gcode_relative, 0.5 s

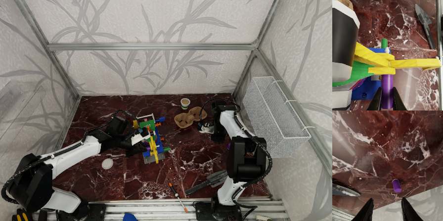R 320 -354 108, 4 -21 -98, 90 -42 12, 43. L 252 34 138, 9 -72 -69, -96 -26 14, 16. Camera -121 -72 892, 63 0 -78, -1 -100 0

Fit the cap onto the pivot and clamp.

T1 G91 G1 X7.6 Y-20.0 Z-24.9 A-4.9 B4.7 C3.9 S42.6
T2 G91 G1 X0.0 Y0.0 Z0.0 A0.0 B0.0 C0.0 S0.0
